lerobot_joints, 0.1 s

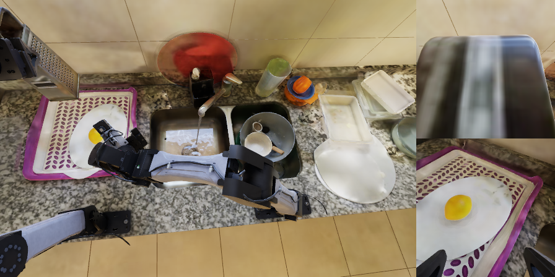R joints 74 129 99 -11 32 23, 251 232 98, 68 46 -57, 57 -82 3, 92. L joints 6 78 103 -66 1 1, 346 349 368, 75 8 -66, 9 -100 -2, 65. Camera 9 -3 707, 35 -9 -93, -9 -99 6
{"right_j1.pos": 73.9, "right_j2.pos": 129.0, "right_j3.pos": 99.4, "right_j4.pos": -11.2, "right_j5.pos": 32.0, "right_j6.pos": 22.7, "right_grip.pos": 100, "left_j1.pos": 6.0, "left_j2.pos": 78.1, "left_j3.pos": 103.3, "left_j4.pos": -65.9, "left_j5.pos": 0.6, "left_j6.pos": 1.4, "left_grip.pos": 70}

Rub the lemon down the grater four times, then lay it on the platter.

{"right_j1.pos": 75.1, "right_j2.pos": 134.2, "right_j3.pos": 105.7, "right_j4.pos": -8.8, "right_j5.pos": 34.1, "right_j6.pos": 21.8, "right_grip.pos": 100, "left_j1.pos": 6.2, "left_j2.pos": 78.5, "left_j3.pos": 103.9, "left_j4.pos": -63.7, "left_j5.pos": 2.8, "left_j6.pos": 1.4, "left_grip.pos": 26}
